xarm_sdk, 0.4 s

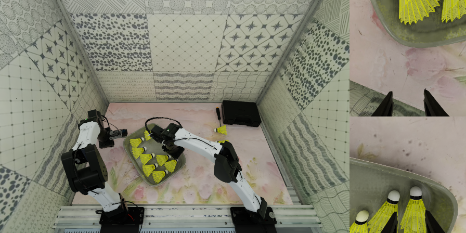R 278 61 91, 15 -10 -98, -61 -79 -1, 37. L 338 419 107, 21 -2 -98, -93 -31 -19, 41. Camera -106 62 878, 63 0 -77, 0 -100 0
right.set_servo_cartesian([278.4, 60.6, 91.1, -179.5, -10.5, -37.5])
right.set_gripper_position(345)
left.set_servo_cartesian([337.8, 419.0, 106.9, -168.9, -4.7, -72.4])
left.set_gripper_position(378)

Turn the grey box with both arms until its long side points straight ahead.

right.set_servo_cartesian([306.8, 70.2, 119.3, -173.9, -9.8, -19.2])
right.set_gripper_position(337)
left.set_servo_cartesian([337.7, 418.8, 106.8, -168.9, -4.7, -72.4])
left.set_gripper_position(383)
